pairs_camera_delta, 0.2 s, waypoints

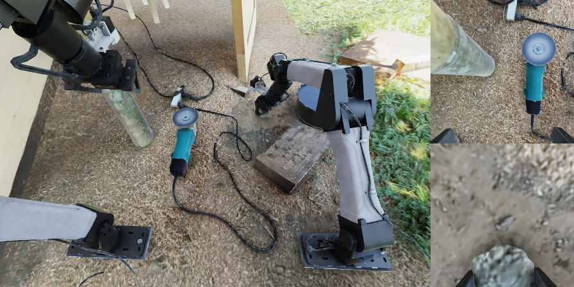R 208 -146 801, -18 39 90, 80 -48 36, 52. L -230 -131 425, 4 16 99, 100 4 -5, 92. Camera 586, -2 -61 -79

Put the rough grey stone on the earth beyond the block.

R: position x=+1 y=+9 z=+11 rotation rx=-0.5 ry=+1.3 rz=+0.1 grip=-10 | L: position x=+0 y=+0 z=+0
